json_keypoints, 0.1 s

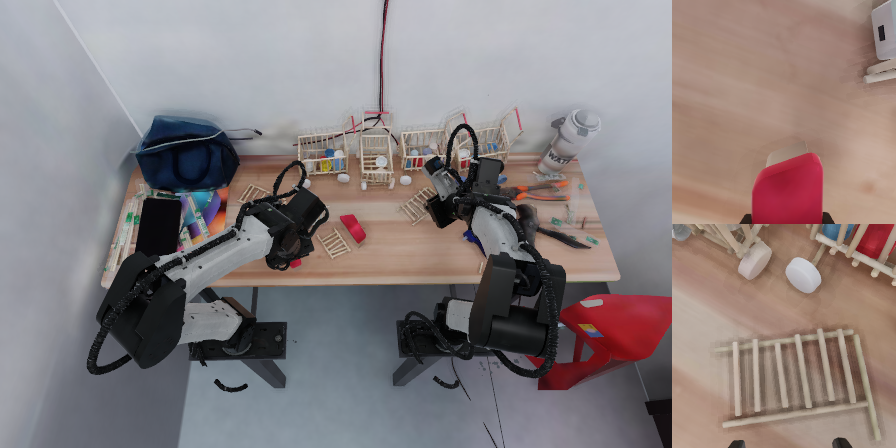R 301 -225 85, 57 27 -78, 51 -86 7, 38. L 189 116 62, 29 1 -96, 34 -94 9, 26. Camera -193 18 894, 48 -1 -88, -1 -100 0
{"right": {"points": [232.6, -256.9, 178.2, 286.0, -200.0, 82.5, 315.3, -249.6, 86.9]}, "left": {"points": [154.6, 114.1, 176.7, 197.2, 94.1, 63.9, 181.4, 137.3, 59.7]}}

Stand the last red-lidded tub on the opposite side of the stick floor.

{"right": {"points": [238.2, -289.9, 161.7, 297.6, -224.2, 76.6, 328.6, -267.0, 81.8]}, "left": {"points": [155.5, 88.8, 188.3, 201.9, 73.1, 77.3, 186.8, 105.0, 72.2]}}
